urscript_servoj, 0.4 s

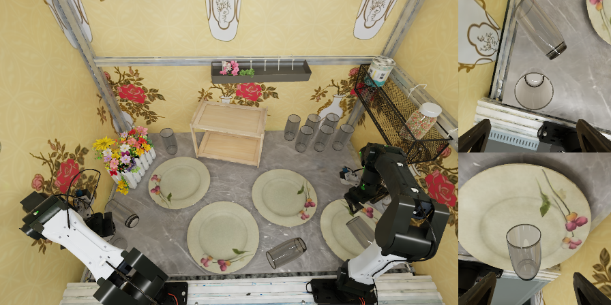R joints -16 95 79 -82 11 -39, 241 -413 131, -20 -15 -97, 39 -92 6, 83. L joints 57 69 71 -81 11 41, 142 469 197, 26 7 -96, 27 -96 1, 91. Camera -125 61 887, 64 0 -77, -2 -100 -1
servoj([-0.2827, 1.6591, 1.3832, -1.4358, 0.1966, -0.6750]) # right
rq_move(23) # right
servoj([0.9999, 1.2079, 1.2371, -1.4093, 0.1897, 0.7081]) # left
rq_move(0) # left

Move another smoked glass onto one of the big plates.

servoj([-0.2979, 1.6447, 1.3078, -1.4718, 0.2065, -0.7104]) # right
rq_move(21) # right
servoj([0.9949, 1.2077, 1.1848, -1.3780, 0.1799, 0.7044]) # left
